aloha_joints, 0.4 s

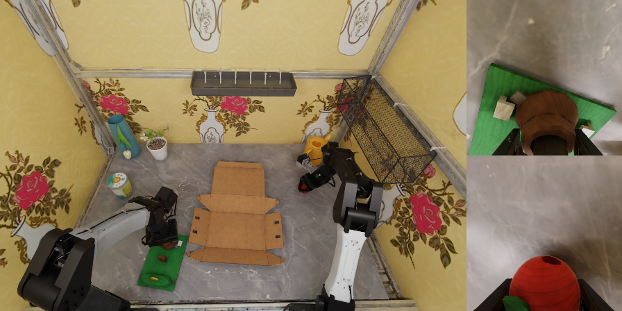R joints -13 134 110 -63 -20 -41, 466 -352 35, 13 31 -94, 50 -84 -21, 57. L joints -22 91 52 -50 2 -36, 237 206 34, 0 -5 -100, 25 -97 4, 46. Camera -68 -16 845, 66 -2 -75, -2 -100 1
[-0.377, 1.580, 0.908, -0.878, 0.039, -0.621, 0.52, -0.225, 2.331, 1.925, -1.106, -0.342, -0.716, 0.65]

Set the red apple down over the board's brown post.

[-0.387, 1.563, 0.899, -0.872, 0.033, -0.845, 0.45, -0.211, 2.281, 1.942, -1.142, -0.340, -0.701, 0.45]
